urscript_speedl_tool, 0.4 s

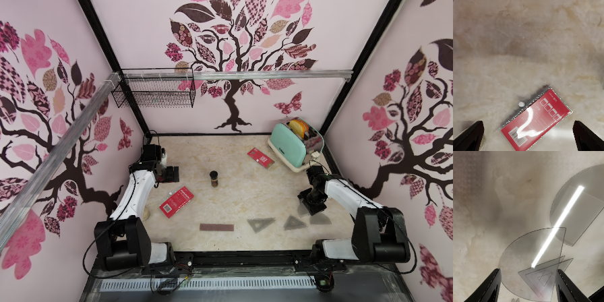R 366 821 345, -1 100 2, 40 2 -92, 55. L -282 717 451, -4 89 45, 100 0 10, 92. Camera 881, 0 76 64, 100 1 0

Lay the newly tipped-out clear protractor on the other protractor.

speedl(in_tool([0.102, 0.076, -0.004, 0.01, 0.00, 0.64]), a=5) # right
rq_move(113) # right
speedl(in_tool([0.000, 0.000, 0.000, 0.00, 0.00, 0.00]), a=5) # left
rq_move(0) # left
